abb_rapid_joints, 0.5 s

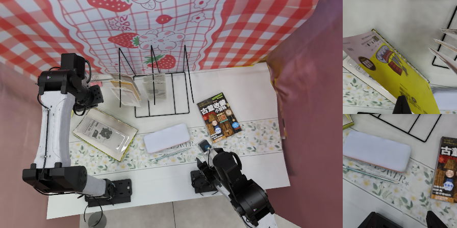R joints 26 19 45 -80 -1 -2, 96 -179 171, 51 28 -81, 48 -88 0, 59. L joints -4 103 103 -87 0 -16, 336 205 195, 4 -1 -100, 20 -98 1, 0. Camera 101 -53 910, 22 -3 -98, -12 -99 0
T_ROB_R: MoveAbsJ [25.9,19.2,44.6,-79.9,-1.5,-2.2], vmax, fine, tool0;
T_ROB_R: g_MoveTo 59.1;
T_ROB_L: MoveAbsJ [-4.2,103.4,103.0,-87.3,0.3,-15.6], vmax, fine, tool0;
T_ROB_L: g_MoveTo 0.0;

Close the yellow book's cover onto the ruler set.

T_ROB_R: MoveAbsJ [26.1,19.2,44.6,-79.9,-1.5,-2.2], vmax, fine, tool0;
T_ROB_R: g_MoveTo 59.4;
T_ROB_L: MoveAbsJ [-3.2,101.7,91.2,-79.3,0.5,-14.3], vmax, fine, tool0;
